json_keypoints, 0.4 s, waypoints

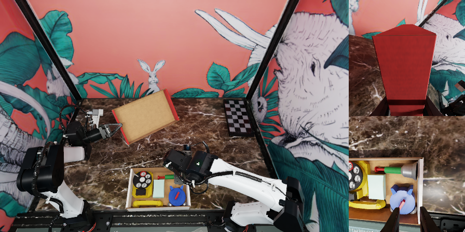R 147 -105 151, 31 9 -95, 3 -100 -8, 26. L 386 199 185, 49 -87 -1, -61 -36 71, 43. Camera -126 -58 870, 64 -1 -77, -1 -100 0
{"right": {"points": [110.0, -115.8, 264.5, 146.3, -82.8, 152.7, 147.5, -128.1, 149.0]}, "left": {"points": [327.1, 303.2, 186.4, 367.2, 187.6, 206.9, 405.4, 210.0, 162.5]}}

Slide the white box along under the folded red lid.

{"right": {"points": [95.7, -124.7, 231.7, 126.9, -102.0, 115.8, 127.2, -147.7, 116.0]}, "left": {"points": [324.5, 304.6, 188.4, 377.0, 196.3, 193.4, 389.2, 203.4, 179.2]}}
